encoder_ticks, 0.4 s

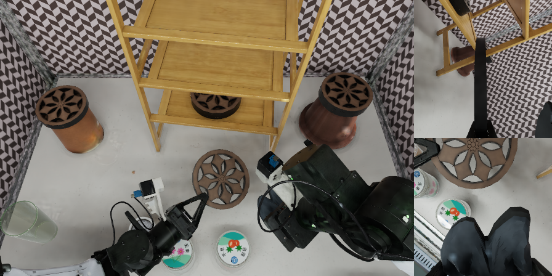R joints 44 66 81 -81 1 1, 171 -143 270, 29 27 -92, 67 -74 0, 73. L joints -61 78 15 62 -18 -66, 223 12 190, 73 -69 -4, -25 -31 92, 9. Camera 2 -8 830, 51 1 -86, 1 -100 -1
2549,2800,2970,1129,2059,2064,73,1356,2937,2219,2748,1849,1295,9

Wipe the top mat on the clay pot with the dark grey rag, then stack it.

2549,2800,2970,1129,2059,2064,32,1341,2973,2259,2786,1876,1311,0
